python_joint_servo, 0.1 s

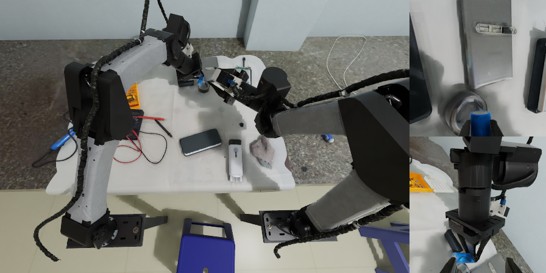R joints 18 107 44 60 -31 -38, 427 -47 167, 65 76 -5, 63 -50 59, 43. L joints -22 144 129 -44 20 -33, 538 2 64, 31 -50 -81, 0 -85 52, 17. Camera 42 -6 552, 42 -1 -91, -2 -100 0
right.servo_j([0.320, 1.866, 0.765, 1.039, -0.545, -0.667])
right.gripper.move(0.043)
left.servo_j([-0.380, 2.519, 2.246, -0.769, 0.356, -0.569])
left.gripper.move(0.017)

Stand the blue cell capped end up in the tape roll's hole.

right.servo_j([0.305, 1.877, 0.735, 1.053, -0.590, -0.692])
right.gripper.move(0.042)
left.servo_j([-0.343, 2.437, 2.210, -0.853, 0.561, -0.873])
left.gripper.move(0.012)
